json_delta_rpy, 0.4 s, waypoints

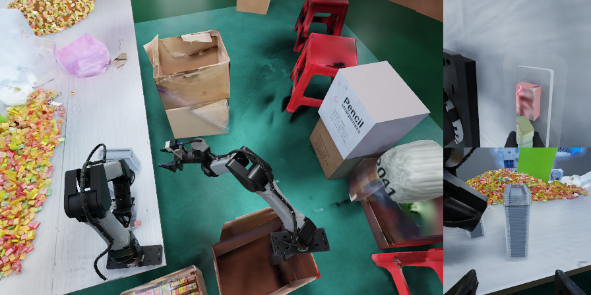R 368 207 99, 9 100 -3, 100 -9 -2, 70. L 126 355 21, -61 9 -79, 79 10 -60, 15. Camera -146 -20 990, 52 -3 -86, -9 -100 -2

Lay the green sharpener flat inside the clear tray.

{"right": {"position": {"x": 0.0, "y": 0.0, "z": -0.1}, "grip": 0.76}, "left": {"position": {"x": 11.6, "y": -1.4, "z": 36.7}, "rotation": {"roll": 1.2, "pitch": -11.6, "yaw": -0.2}, "grip": 0.21}}
